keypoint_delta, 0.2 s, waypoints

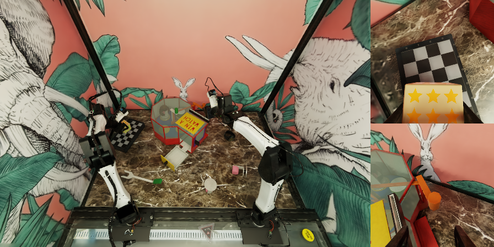R 141 618 643, -34 50 80, 92 0 39, 54. L -395 767 624, 31 80 51, 81 5 -58, 55. Camera 874, 1 76 65, 100 -1 0

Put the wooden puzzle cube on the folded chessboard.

R500500500496499498505499502 L499514497504493502522502491
